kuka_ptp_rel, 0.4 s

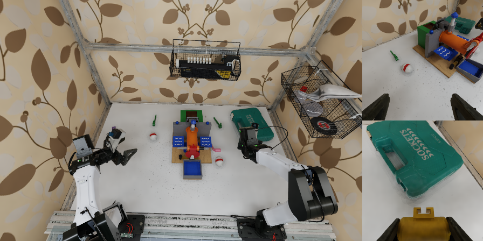R joints 13 86 47 -10 32 20, 380 -313 100, 64 -40 -66, -40 -90 16, 60. L joints 28 57 44 -37 58 47, 273 289 215, 70 -59 -41, -65 -76 -1, 85. Camera -128 51 879, 64 1 -77, 3 -100 1

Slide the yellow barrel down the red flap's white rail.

R: PTP_REL {A1 17.06, A2 0.14, A3 3.49, A4 -16.29, A5 11.98, A6 9.51}
R: GRIP(18.4)
L: GRIP(86.1)
